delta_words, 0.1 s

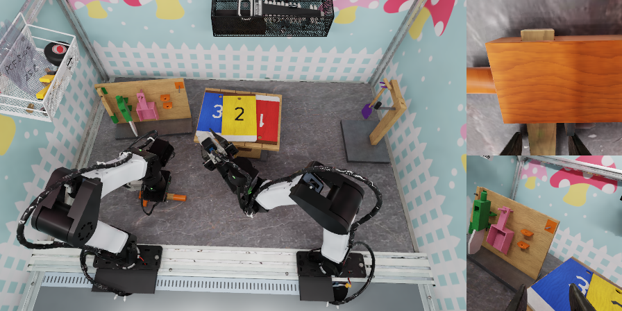R -78 712 460, -53 -7 84, 81 -33 48, 37. L -239 906 350, 1 100 0, 13 0 99, 39. Camera 922, 0 87 48, 100 0 0

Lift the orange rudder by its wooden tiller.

R right 0 close 1 L left 1 down 2 near 2 tipaway 0 open 1
